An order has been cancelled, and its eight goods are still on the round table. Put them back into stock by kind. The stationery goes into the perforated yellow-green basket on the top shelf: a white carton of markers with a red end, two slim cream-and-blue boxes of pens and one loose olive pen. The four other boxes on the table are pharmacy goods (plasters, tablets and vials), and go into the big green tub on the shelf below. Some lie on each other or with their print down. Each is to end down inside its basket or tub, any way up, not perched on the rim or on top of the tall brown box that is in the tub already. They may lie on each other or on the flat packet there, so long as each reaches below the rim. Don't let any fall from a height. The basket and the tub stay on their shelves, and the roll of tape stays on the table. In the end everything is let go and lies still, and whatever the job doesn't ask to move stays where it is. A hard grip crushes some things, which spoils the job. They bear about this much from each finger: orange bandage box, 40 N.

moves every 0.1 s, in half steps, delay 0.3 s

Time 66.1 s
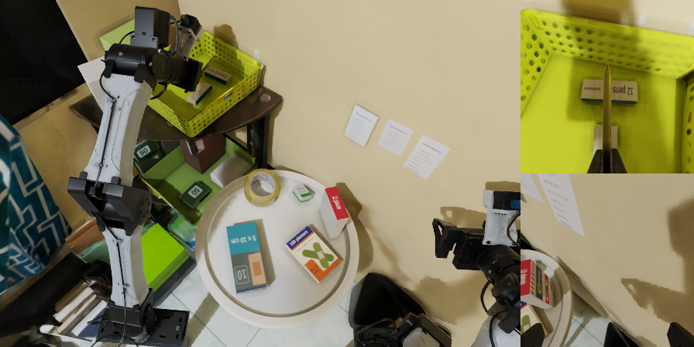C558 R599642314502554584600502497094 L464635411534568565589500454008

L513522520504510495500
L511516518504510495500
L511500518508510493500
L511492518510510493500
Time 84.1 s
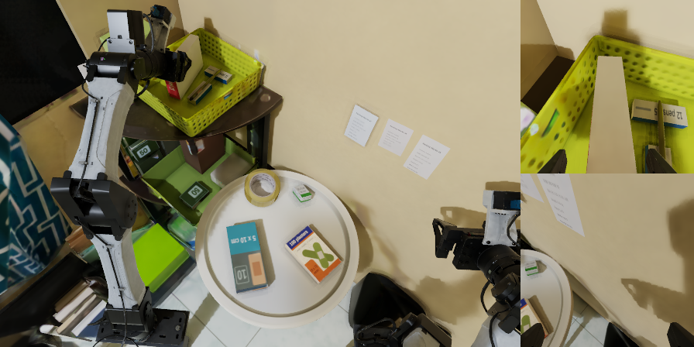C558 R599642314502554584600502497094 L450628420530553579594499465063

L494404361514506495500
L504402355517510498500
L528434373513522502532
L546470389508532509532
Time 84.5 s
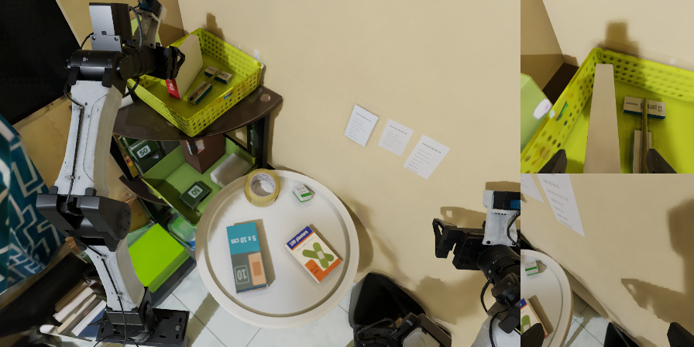C558 R599642314502554584600502497094 L449618409530550581594500465063

L577514400501544516517
L602536401497554520500
L625544396496564525500
L628542396499568524500
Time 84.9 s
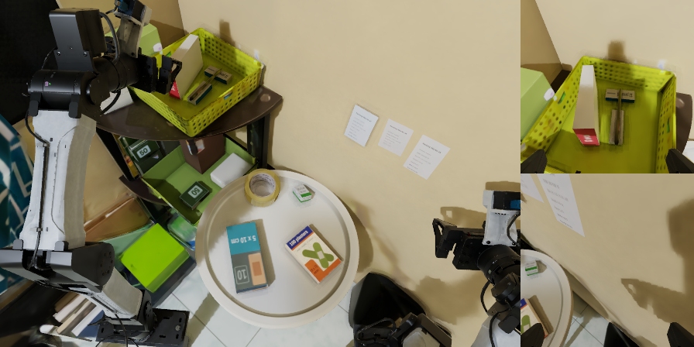C558 R599642314502554584600502497094 L451606390536544582591504458094

L627552400499570524500
L628564406499570524500
L624576411500572523500
L619582414500574520500
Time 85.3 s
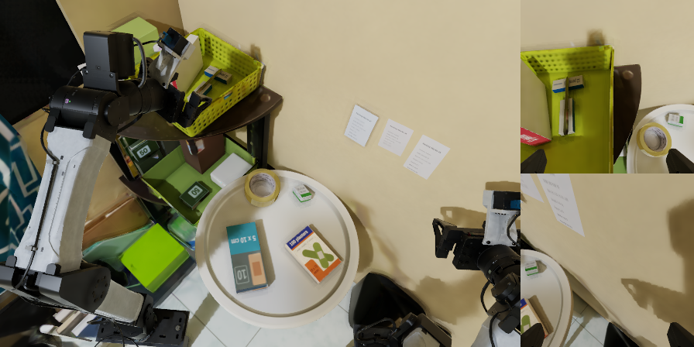C558 R599642314502554584600502497094 L470614376553552567573512433094

L608592419501572518500
L602596424501572516500
L597612430498572516500
L595618436496572515500
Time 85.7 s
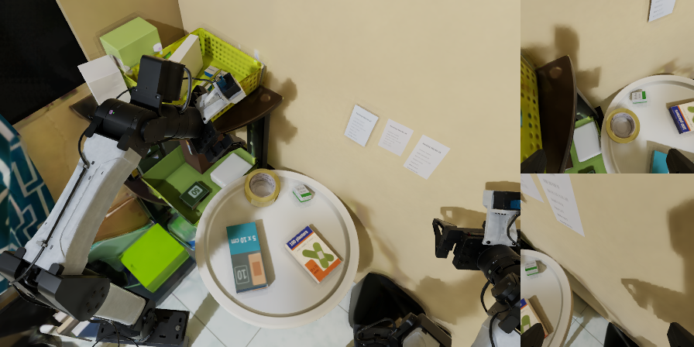C558 R599642314502554584600502497094 L489627364565560546547516413094

L592622437498572513500
L591622436497572510500
L589618434498572509500
L589614434497572508500
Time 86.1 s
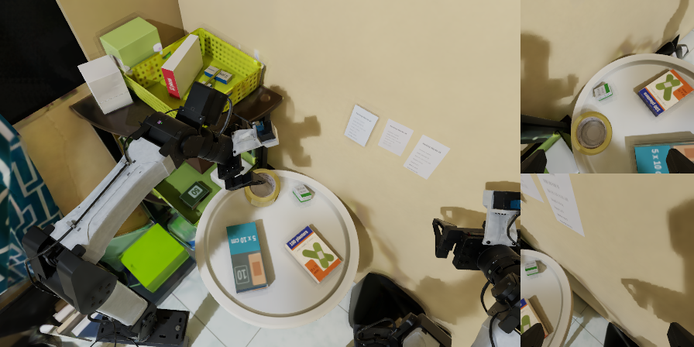C558 R599642314502554584600502497094 L506648351569570516508515401094

L584616431497572508500
L581618428494570508500
L580614427492568507500
L578608426491568506500
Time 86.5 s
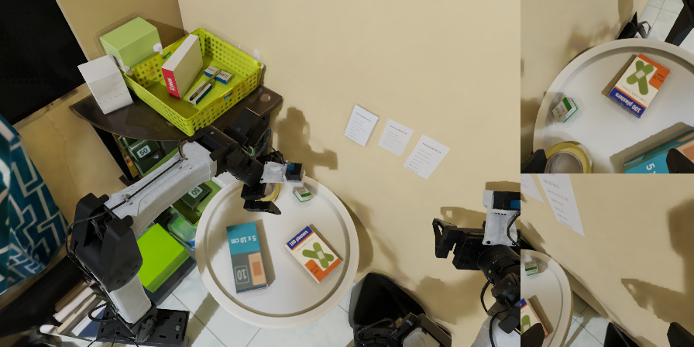C558 R599642314502554584600502497094 L520670342564577490473510404094

L571600428491560506500
L563596430488554506500
L548574439488542506500
L537556450486532505500
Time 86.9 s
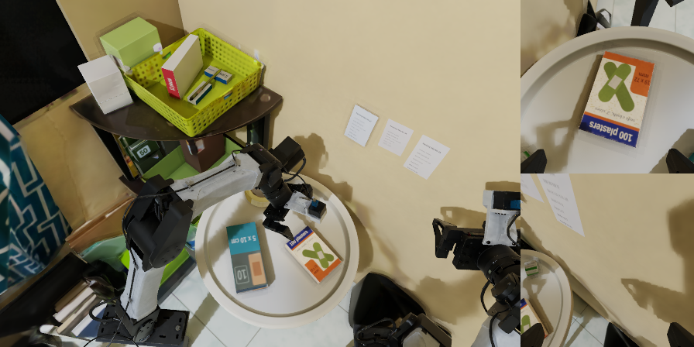C558 R599642314502554584600502497094 L531689333552580471445505417094

L518526463488520503500
L504506471489512502500
L496494475489506502500
L497492478489504502500
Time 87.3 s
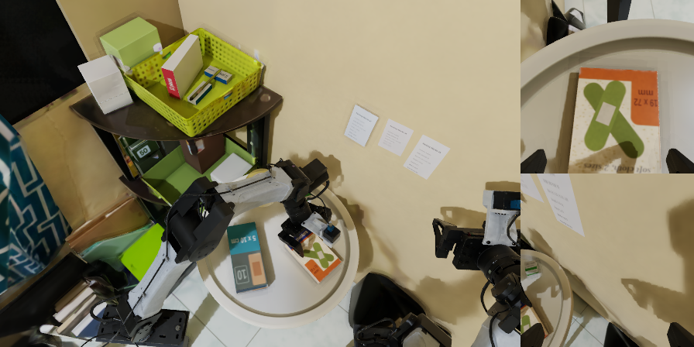C558 R599642314502554584600502497094 L542706325540582458426501432094

L497492478489504502500
L497492478489504502500
L496492482489502502500
L497496488492502501500
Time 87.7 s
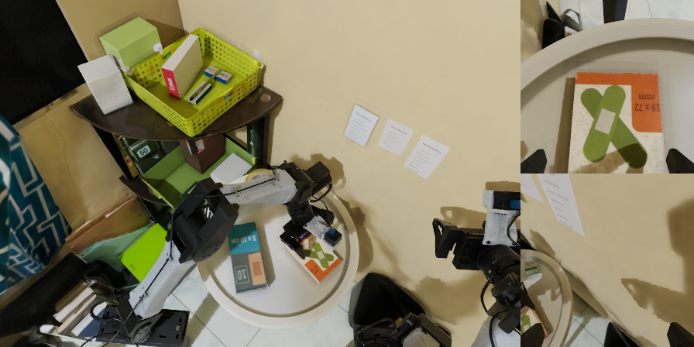C558 R599642314502554584600502497094 L542707324539582457425501434094

L497500490494500501500
L499504494
L498506499
L497506500
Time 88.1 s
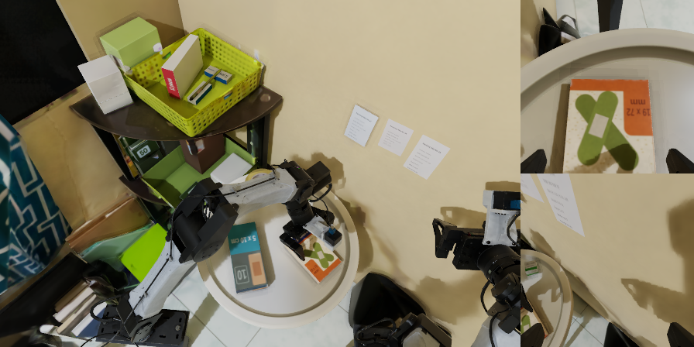C558 R599642314502554584600502497094 L542705322538580453424499435094

L498506499
L498506499
L498504499
L497504500
L499504502
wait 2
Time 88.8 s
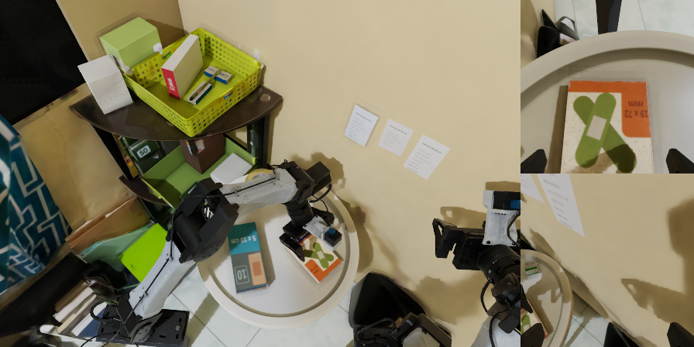C558 R599642314502554584600502497094 L542705322538579453424498435094

hold
L504514498
L506528495
L509538494
L515542494501500498500
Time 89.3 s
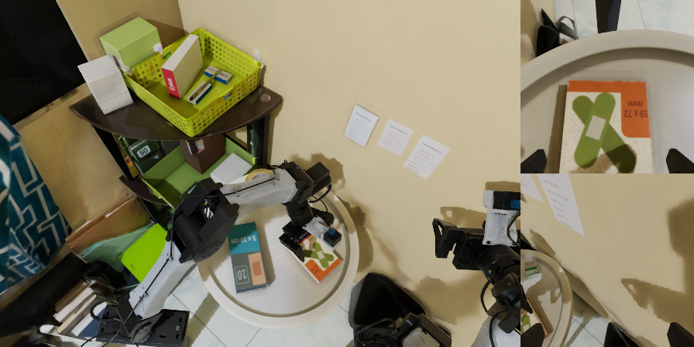C558 R599642314502554584600502497094 L542706322538579453424498435094

L518538493
L518536493
L513528492
L509524494501500498500
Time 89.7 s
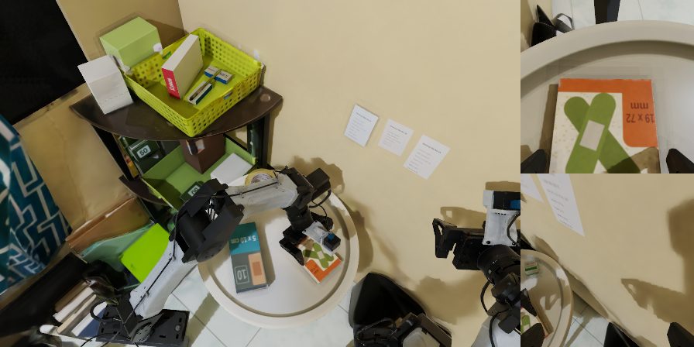C558 R599642314502554584600502497094 L542712321538579452424497435094

L507514498
L507506500
L503504500
L503504500
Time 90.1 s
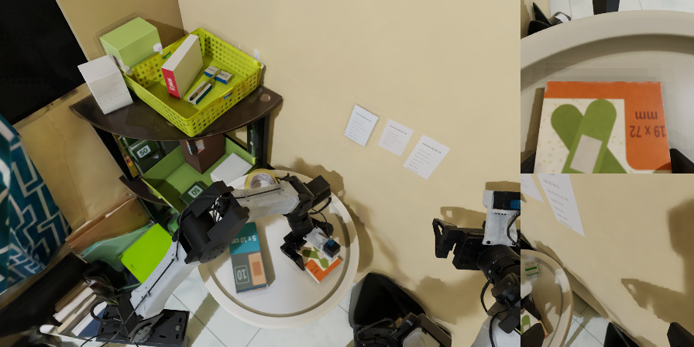C558 R599642314502554584600502497094 L543716319538579452423498436094

L501504498500498503495
L501504498500498503495
L501504498500498503492
L498504499500500503492
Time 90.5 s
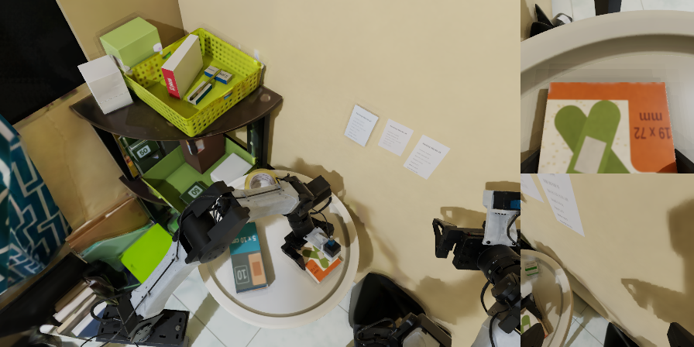C558 R599642314502554584600502497094 L544717319539579452423499436093

L498504499500500503494
L497504500500500503495
L496484499500500503495
L491464498499500504495
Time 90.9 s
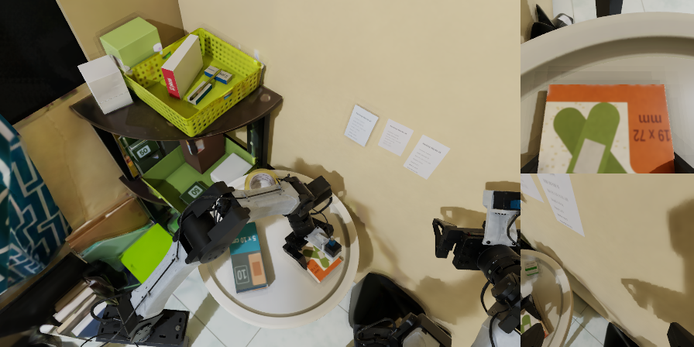C558 R599642314502554584600502497094 L544717319539579453424499435087

L481442496500500503506
L472418494
L471414496
L471410496505500494500
L478424496504502491500
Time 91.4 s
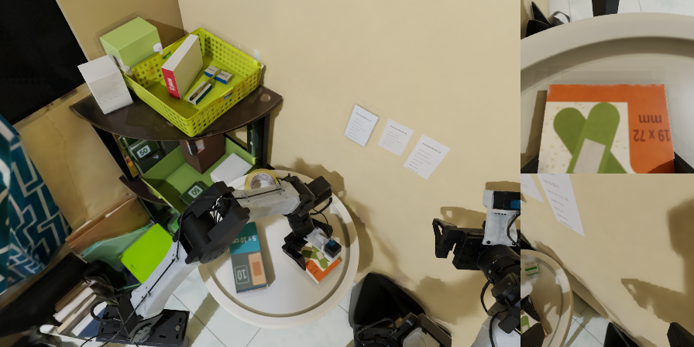C558 R599642314502554584600502497094 L543716318536579451424495435086

L481440498503502492500
L489452504503502492500
L492456507504502491500
L496456509506502489500
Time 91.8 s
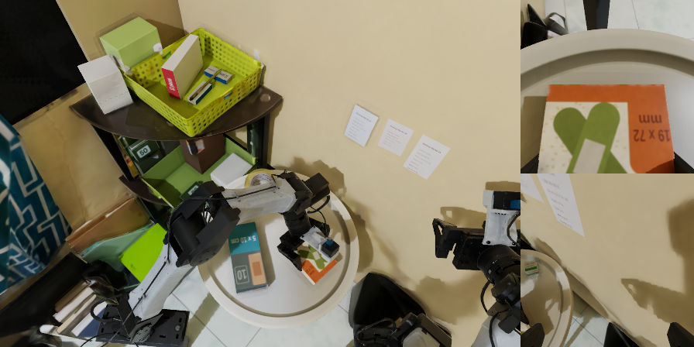C558 R599642314502554584600502497094 L539709316535580451424494435086

L496456509506502489500
L497454510506500489500
L499454512507500488500
L500458510506500489500
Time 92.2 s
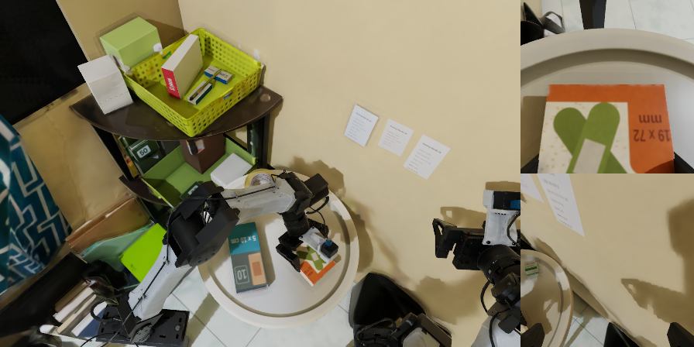C558 R599642314502554584600502497094 L538709315534580450424492435086

L501470506503502492500
L502490501
hold
L504502498
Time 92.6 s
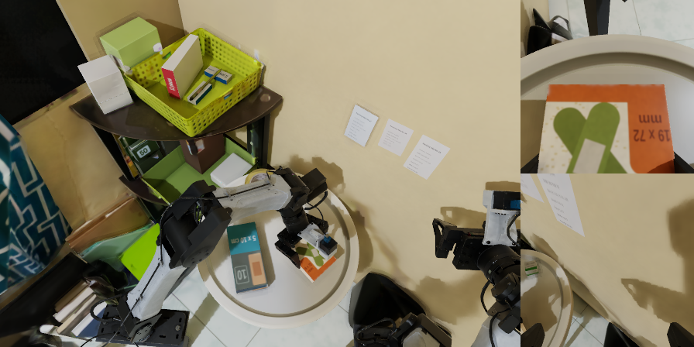C558 R599642314502554584600502497094 L538704317537580453424497435086

L506502499
L504502501
L504502501
L504502501
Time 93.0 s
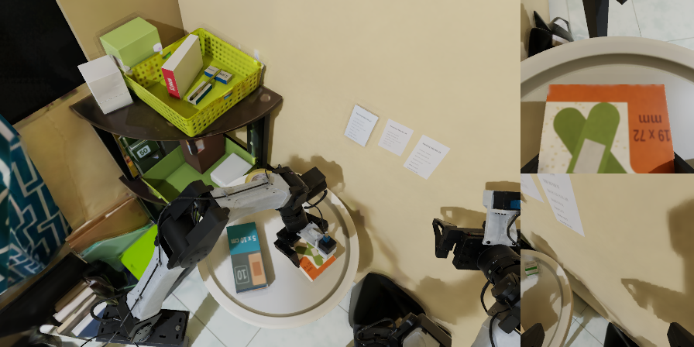C558 R599642314502554584600502497094 L537703317537580453423498436086

L503504500
L501506498
L498508499
L498508499
L498508499
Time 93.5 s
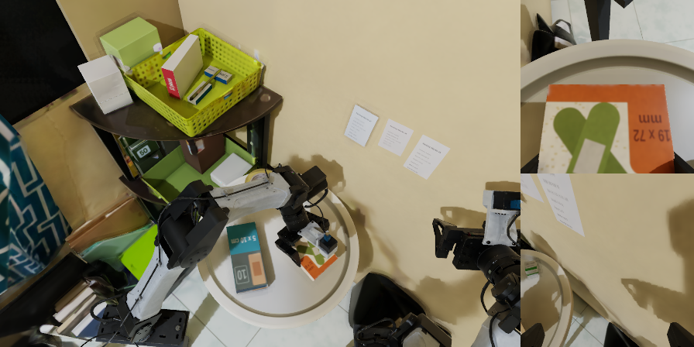C558 R599642314502554584600502497094 L538702317538579453423499436086

L498506499
hold
hold
hold
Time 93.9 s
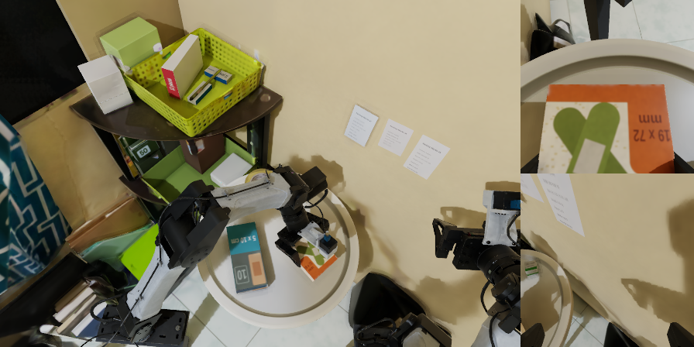C558 R599642314502554584600502497094 L538703317538579452423498436086

L490490510504486505500
L480476523507472508500
L462470541511450518500
L450456560518434523500
L445450574522422527500
L440454577523414530500
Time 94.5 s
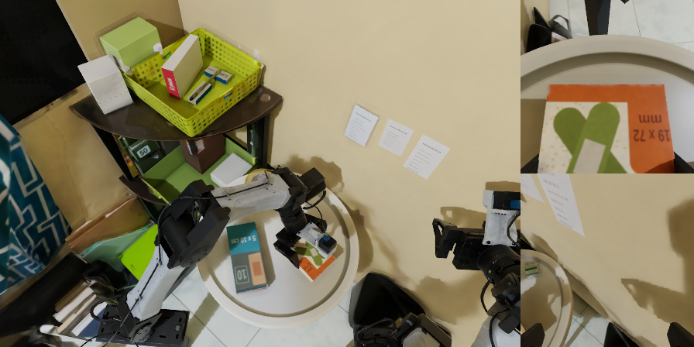C558 R599642314502554584600502497094 L536704317537580453427493432086

L432464574523412532500
L428468573523412532500
L424468571524412528500
L423466570525414526500
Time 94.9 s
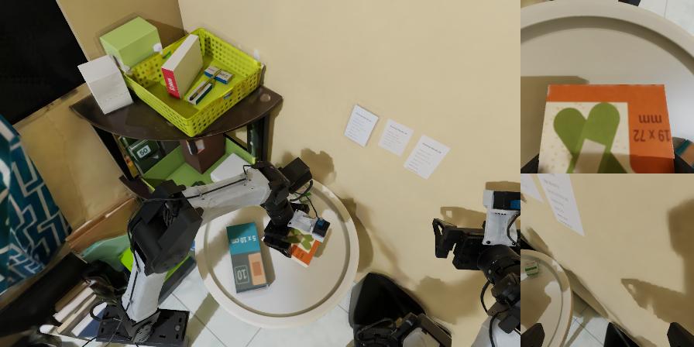C558 R599642314502554584600502497094 L527699326538588471456490411086

L421464566526414525500
L421464566528414523500
L417466560528416523500
L416468559527416520500
